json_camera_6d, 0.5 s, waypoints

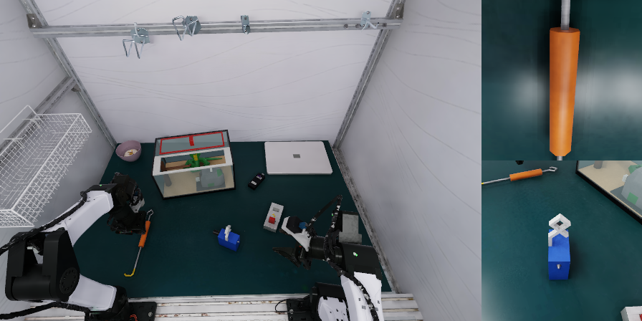R 113 230 664, -81 3 58, 40 -69 60, 55. L -372 258 835, 3 67 75, 100 -3 -1, 42. Camera 856, -2 -67 -74
{"right": {"position": [0.113, 0.230, 0.664], "rotation": [-0.422, -0.724, -0.545, 0.404, -0.689, 0.602], "gripper": 0.055}, "left": {"position": [-0.372, 0.258, 0.835], "rotation": [-0.014, -0.745, 0.667, 1.000, -0.028, -0.011], "gripper": 0.042}}

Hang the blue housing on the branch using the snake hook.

{"right": {"position": [0.113, 0.230, 0.664], "rotation": [-0.423, -0.723, -0.547, 0.404, -0.690, 0.600], "gripper": 0.056}, "left": {"position": [-0.372, 0.276, 0.868], "rotation": [-0.002, -0.744, 0.668, 1.000, -0.019, -0.019], "gripper": 0.042}}
